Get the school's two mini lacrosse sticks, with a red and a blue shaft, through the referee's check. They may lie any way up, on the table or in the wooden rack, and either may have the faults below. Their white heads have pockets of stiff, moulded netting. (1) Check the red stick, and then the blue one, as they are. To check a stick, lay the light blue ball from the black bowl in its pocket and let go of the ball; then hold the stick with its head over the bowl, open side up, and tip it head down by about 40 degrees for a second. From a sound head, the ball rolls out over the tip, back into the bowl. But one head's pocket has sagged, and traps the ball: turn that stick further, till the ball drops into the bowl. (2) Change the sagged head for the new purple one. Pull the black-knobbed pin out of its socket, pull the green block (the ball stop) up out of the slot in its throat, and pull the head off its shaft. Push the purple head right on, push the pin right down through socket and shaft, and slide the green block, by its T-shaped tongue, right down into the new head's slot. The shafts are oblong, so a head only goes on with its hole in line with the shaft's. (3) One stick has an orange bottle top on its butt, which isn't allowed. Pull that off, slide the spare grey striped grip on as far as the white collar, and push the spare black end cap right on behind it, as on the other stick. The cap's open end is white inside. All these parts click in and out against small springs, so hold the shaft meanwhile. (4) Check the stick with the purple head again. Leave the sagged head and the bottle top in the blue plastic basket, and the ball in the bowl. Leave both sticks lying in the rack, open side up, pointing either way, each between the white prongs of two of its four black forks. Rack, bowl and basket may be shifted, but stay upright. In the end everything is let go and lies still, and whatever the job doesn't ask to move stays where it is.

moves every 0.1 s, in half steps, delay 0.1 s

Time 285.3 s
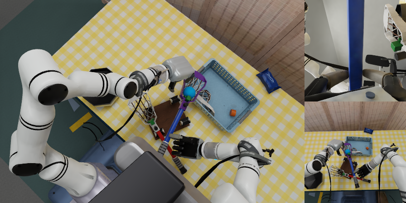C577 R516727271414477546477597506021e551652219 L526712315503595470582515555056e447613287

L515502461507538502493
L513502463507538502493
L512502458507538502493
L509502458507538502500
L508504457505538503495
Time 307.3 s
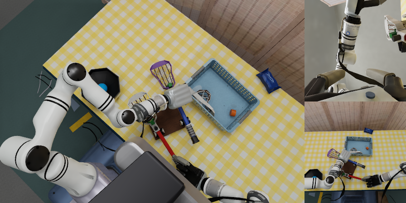C577 R522728250442469575466593512033e563645195 L528747307500600503592499538043e439673310

R480508483493534519505
R471518488489534518505
R467530492487534516505
R457542499482532513505
R453552506478530511505
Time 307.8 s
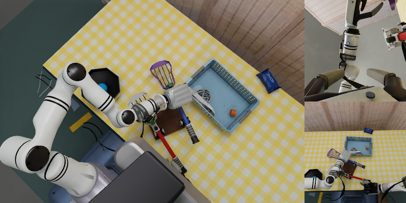C577 R516733247472470591457589516035e567650184 L528747307500600503592499538043e439673310

R464538507484520506500
R472544508485522504505
R476556515483530504505
R481558518480536504505
R494554521481538503500
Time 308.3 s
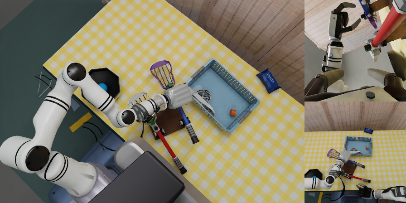C577 R508746249494482598458590513037e566665174 L528747307500600503592499538043e439673310

R510550521486542502500
R521546524489542499500
R526538528492538496500e396610449
R519530526495530497500e420578484
R512522521495522497500
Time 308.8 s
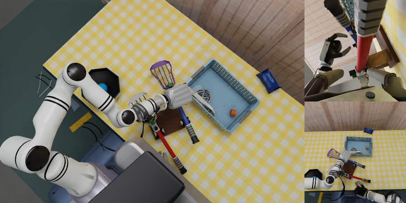C577 R511758255526493596463592516038e546697148 L528747307500600503592499538044e439673310

R508514512496514498500
R506506516499508498500
R507504518
R507502518500504500500
R506504516
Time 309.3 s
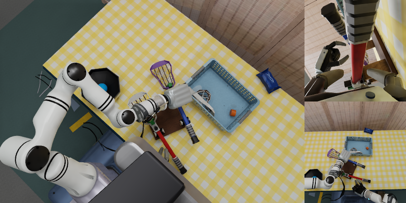C577 R513761259536495593466592518038e538706149 L528747307500600503592499538044e439673310

R503502516500504500500
R504502515499506498500
R504502515
R505502509e508502512
R504502505
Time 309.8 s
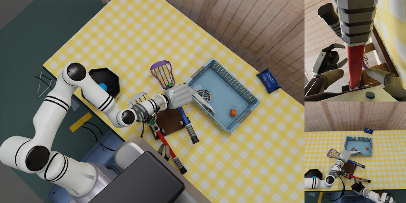C577 R514761262539495592467593518038e536708152 L528747307500600503592499538044e439673310

hold
hold
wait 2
R493494514
R488490523
R488488523
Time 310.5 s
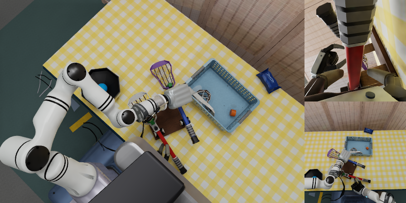C577 R514761264539496592467593518038e537708154 L528747307500600503592499538044e439673310

R491490521
R493492519498502501500e512502527
R491492518e516498525
R492494515
R494496508
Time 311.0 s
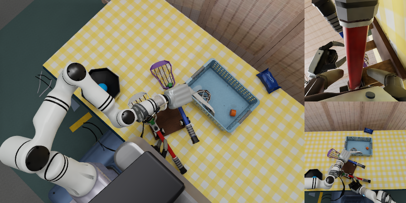C577 R512759268540496592467593518038e538710160 L528747307500600503592499538044e439673310

R495496510
R496496511
R495494512e517494520
R498496507500500500460e517492514
R498498504502496499460
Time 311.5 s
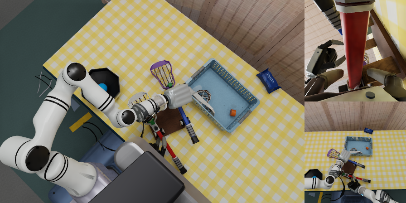C577 R511758271540496592467593518030e539710163 L528747307500600503592499538044e439673310

R499502498500500500483
R499502498500500500483
R499502498498500501483
hold
hold
